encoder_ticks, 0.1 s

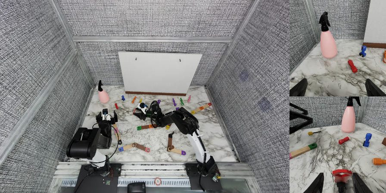R joints 38 136 71 55 -33 -4, 399 127 61, 31 94 -17, 95 -32 0, 47. L joints -1 90 9 73 -13 4, 352 335 118, 97 20 -14, 19 -98 -10, 93. Camera -124 59 886, 64 0 -77, 0 -100 0
2483,3600,2858,2670,1670,2005,47,2041,3070,2147,2884,1898,2099,93

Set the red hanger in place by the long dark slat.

2482,3600,2858,2685,1680,2010,46,2041,3070,2147,2884,1898,2099,93
